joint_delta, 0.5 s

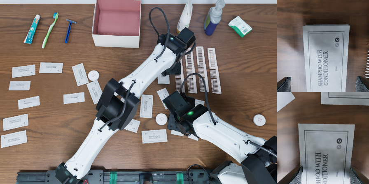R joints 36 85 37 -35 6 46, 205 -129 14, 17 -2 -99, -19 -98 -1, 46. L joints -41 148 137 -73 -6 -40, 410 -73 45, 15 2 -99, 0 -100 -2, 62. Camera 30 35 891, 32 -1 -95, 0 -100 1

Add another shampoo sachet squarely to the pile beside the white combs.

R499434535427504498494 L523339274565492420501
